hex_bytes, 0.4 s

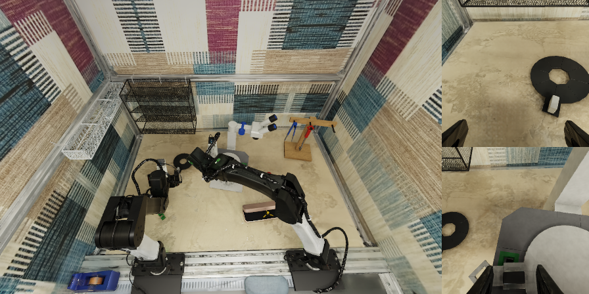R -39 704 498, 3 65 76, 100 0 -4, 43. L -286 802 488, -18 46 87, 98 9 16, 93. Camera 884, -1 77 63, 100 1 0

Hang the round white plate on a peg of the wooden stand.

8028017F780180A805C9E800800800800800800000
